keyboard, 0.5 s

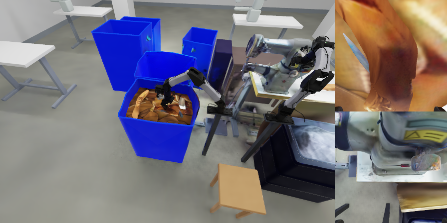R 983 637 1028, 9 87 49, 98 -1 -18, 92. L -4 993 961, 2 100 -1, 53 0 85, 88. Camera 951, 0 74 67, 100 1 0

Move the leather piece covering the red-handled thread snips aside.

L> d7 f13 e1 x1
